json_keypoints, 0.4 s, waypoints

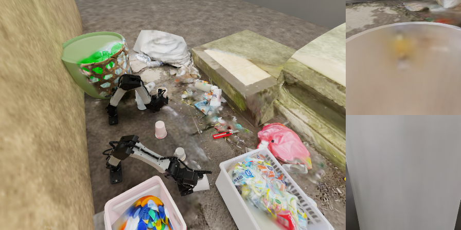R 404 -462 60, 36 -6 -93, -5 -100 4, 94. L 428 314 43, 40 90 -18, 91 -41 -3, 94. Camera 251 -718 1034, 17 62 -77, 96 -27 0
{"right": {"points": [361.3, -455.6, 171.5, 407.2, -405.6, 57.4, 401.8, -519.0, 62.1]}, "left": {"points": [379.6, 206.6, 65.2, 479.2, 290.9, 41.0, 375.8, 337.8, 45.0]}}

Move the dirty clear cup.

{"right": {"points": [365.7, -458.5, 146.1, 407.3, -404.9, 31.9, 401.9, -518.5, 33.2]}, "left": {"points": [392.7, 219.1, 66.7, 490.4, 306.4, 44.7, 385.1, 350.0, 45.3]}}
